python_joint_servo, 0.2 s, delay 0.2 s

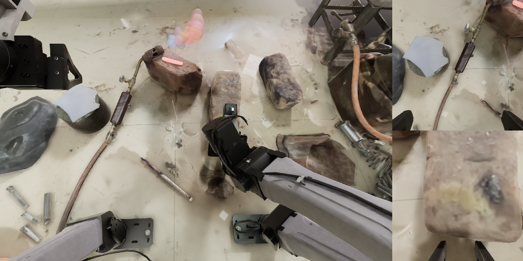R joints 36 71 26 -10 26 31, 264 -100 50, 67 -4 -74, -6 -100 0, 31. L joints 12 77 98 -83 6 11, 281 256 304, 47 1 -89, 0 -100 -1, 92. Camera 54 1 555, 41 -3 -91, -3 -100 2
right.servo_j([0.632, 1.231, 0.452, -0.170, 0.459, 0.548])
right.gripper.move(0.031)
left.servo_j([0.213, 1.350, 1.714, -1.451, 0.109, 0.196])
left.gripper.move(0.092)

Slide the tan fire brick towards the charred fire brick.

right.servo_j([0.495, 1.221, 0.466, 0.041, 0.378, 0.350])
right.gripper.move(0.030)
